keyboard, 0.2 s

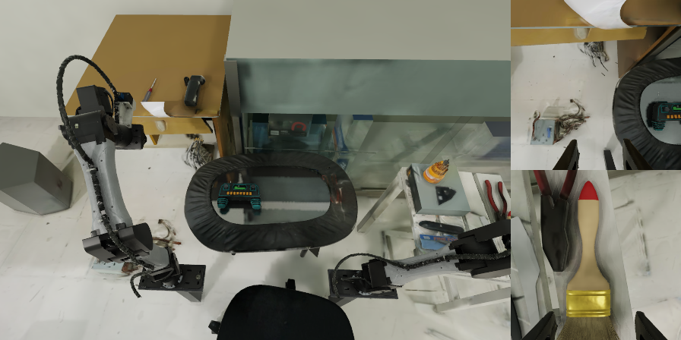R 766 786 240, 15 90 41, 96 -4 -26, 64. L -349 630 510, 2 83 56, 100 0 -3, 38. Camera 977, -1 84 54, 100 2 0

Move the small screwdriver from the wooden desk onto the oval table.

R> a16 r17 w8 L> a18 r14 w33 i4 e2 x1
